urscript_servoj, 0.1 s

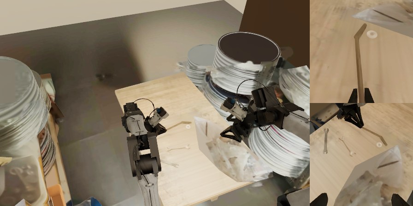R joints -2 75 59 -38 -29 -35, 335 -161 179, 52 47 -71, 67 -74 1, 84. L joints -7 155 128 -49 56 67, 524 20 13, 3 -84 -54, -99 -9 8, 11. Camera -154 320 933, 66 -25 -71, -35 -94 1
servoj([-0.0417, 1.3110, 1.0224, -0.6645, -0.5137, -0.6143]) # right
rq_move(22) # right
servoj([-0.1270, 2.6985, 2.2397, -0.8526, 0.9846, 1.1673]) # left
rq_move(224) # left

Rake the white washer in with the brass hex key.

servoj([-0.1443, 2.6844, 2.2175, -0.9283, 0.9711, 1.2830]) # left
rq_move(230) # left
